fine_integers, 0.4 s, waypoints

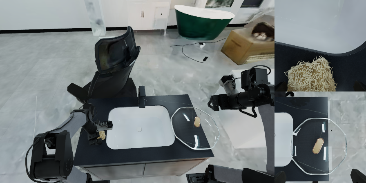R 272 -349 313, 50 1 -87, 1 -100 -1, 92. L 265 282 38, -2 -20 -98, -97 -24 7, 92. Camera -62 64 808, 66 -4 -75, -6 -100 0
27197,-34945,31281,-30258,-53,-8111,9200,26464,28208,3791,23419,-18165,1580,9200

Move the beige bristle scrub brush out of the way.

27196,-34944,31284,-30257,-53,-8112,9200,27687,28312,1770,23600,-18519,2258,9200
